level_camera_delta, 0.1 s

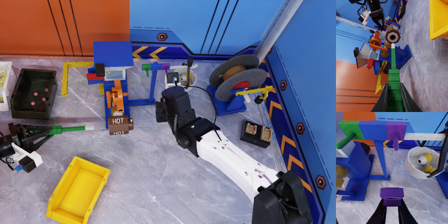R 90 675 447, -14 57 81, 98 -1 18, 20. L -263 724 330, 86 14 50, 6 93 -35, 20. Camera 847, 12 85 51, 99 -14 0

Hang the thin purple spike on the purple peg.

R503478511509504504487 L500500500500500500487
